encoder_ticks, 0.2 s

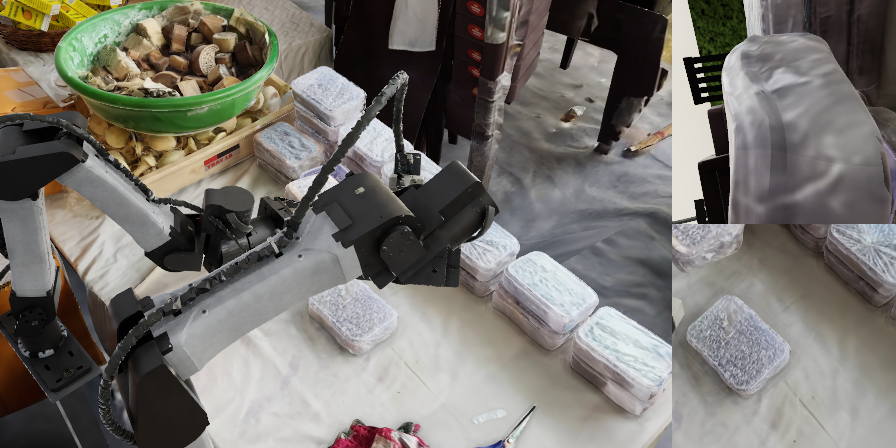R joints -15 86 100 -75 -36 -46, 341 -220 318, 53 46 -71, 65 -76 0, 93. L joints -34 100 41 44 -30 88, 426 51 144, 97 -4 -22, -21 10 -97, 40. Camera -118 -596 917, 50 53 -68, 73 -68 0
1876,3026,3187,1195,1638,1524,93,1665,3184,2513,2553,1702,3046,40

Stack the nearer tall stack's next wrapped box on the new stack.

1876,3026,3187,1195,1638,1524,93,1600,3183,2555,2525,1609,2984,33
